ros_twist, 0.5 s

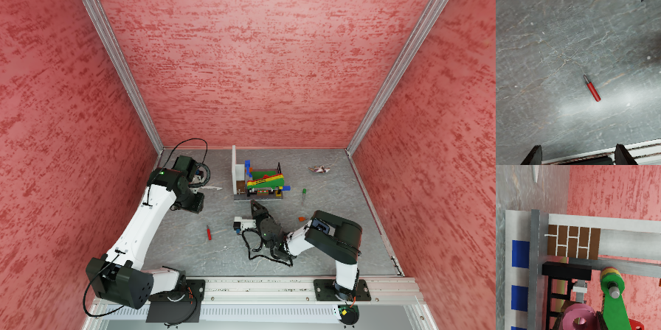R 307 22 114, 93 34 -13, 10 10 99, 25. L 238 248 216, 20 -5 -98, -26 -97 -1, 54. Camera -126 56 892, 64 -1 -77, 0 -100 1

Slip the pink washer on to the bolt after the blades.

right_twist: {linear: {x: 0.019, y: 0.011, z: 0.001}, angular: {x: 0.02, y: -0.05, z: -0.02}}
right_gripper: {position: 0.000}
left_twist: {linear: {x: 0.000, y: 0.000, z: 0.000}, angular: {x: 0.00, y: 0.00, z: 0.00}}
left_gripper: {position: 0.055}
